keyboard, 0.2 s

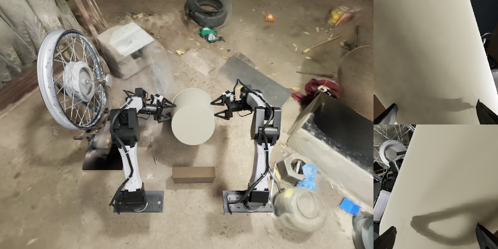R 141 889 562, -95 32 4, 31 94 -17, 92. L -93 903 554, 93 36 8, 33 -92 23, 92. Camera 1213, -1 88 47, 100 1 0

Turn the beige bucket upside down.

R> a3 f7 w9 k10 e1 l1 L> d1 f9 w9 k10 q1 j1 x1
